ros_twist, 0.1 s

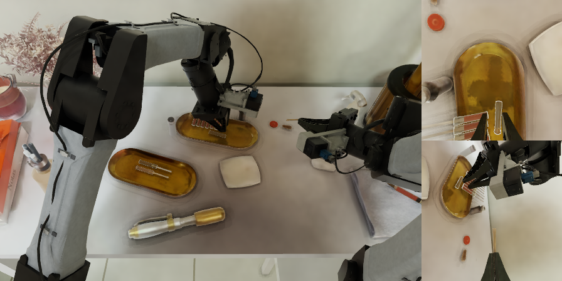R 337 -201 112, 66 71 -23, 41 -8 91, 2. L 391 -33 41, -9 -33 -94, -95 31 -2, 18. Camera -81 -2 573, 62 0 -78, 0 -100 0

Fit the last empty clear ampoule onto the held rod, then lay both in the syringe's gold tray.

right_twist: {linear: {x: 0.000, y: 0.000, z: 0.000}, angular: {x: 0.00, y: 0.00, z: 0.00}}
right_gripper: {position: 0.000}
left_twist: {linear: {x: 0.006, y: 0.025, z: -0.033}, angular: {x: 0.03, y: 0.04, z: -0.01}}
left_gripper: {position: 0.018}
